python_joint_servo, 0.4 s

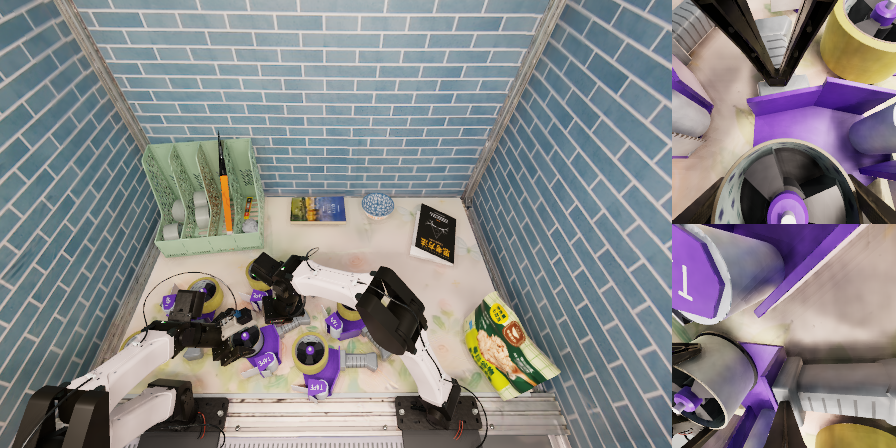R joints 57 123 96 -53 -15 43, 208 100 54, -14 29 -95, 24 -92 -31, 0. L joints -5 61 18 -25 41 57, 175 177 41, 22 -67 -71, -94 -33 2, 80. Camera -124 -48 880, 64 -1 -77, -1 -100 1
right.servo_j([0.996, 2.153, 1.678, -0.922, -0.262, 0.748])
right.gripper.move(0.000)
left.servo_j([-0.093, 1.063, 0.309, -0.433, 0.713, 0.988])
left.gripper.move(0.080)

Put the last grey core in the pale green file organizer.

right.servo_j([0.999, 2.191, 1.646, -0.929, -0.236, 0.750])
left.servo_j([-0.088, 0.965, 0.448, -0.621, 0.740, 0.997])
left.gripper.move(0.069)
